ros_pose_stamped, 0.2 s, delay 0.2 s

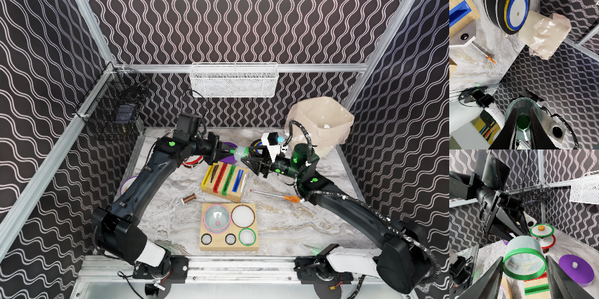R 295 -14 322, 39 92 -2, 91 -39 -16, 54. L 316 39 318, 22 -87 -44, 60 -23 76, 16. Camera -130 56 870, 63 1 -77, 1 -100 -1
right_pose: {position: {x: 0.2948, y: -0.0137, z: 0.3223}, orientation: {x: -0.627, y: -0.344, z: -0.550, w: 0.431}}
right_gripper: {position: 0.0545}
left_pose: {position: {x: 0.3155, y: 0.0394, z: 0.3181}, orientation: {x: 0.781, y: 0.332, z: -0.080, w: 0.523}}
left_gripper: {position: 0.0156}

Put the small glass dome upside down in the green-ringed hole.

right_pose: {position: {x: 0.2926, y: -0.0124, z: 0.3211}, orientation: {x: -0.628, y: -0.347, z: -0.545, w: 0.434}}
right_gripper: {position: 0.0140}
left_pose: {position: {x: 0.3158, y: 0.0389, z: 0.3179}, orientation: {x: 0.779, y: 0.331, z: -0.080, w: 0.526}}
left_gripper: {position: 0.0388}
